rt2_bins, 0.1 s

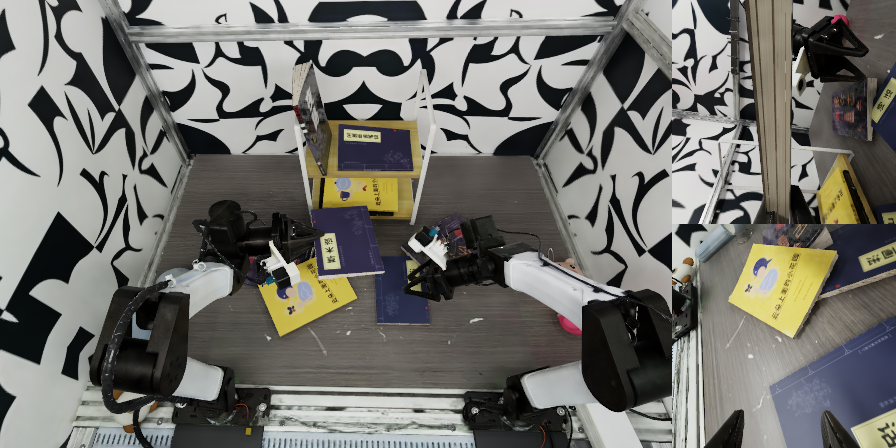R 242 -101 113, 3 82 -57, 81 -35 -47, 47. L 290 105 228, 11 -99 -3, -16 1 -99, 6. Camera -122 45 873, 57 3 -82, 2 -100 -2

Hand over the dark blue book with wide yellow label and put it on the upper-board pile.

0 128 128 128 127 128 128 120 128 128 128 128 129 128 255
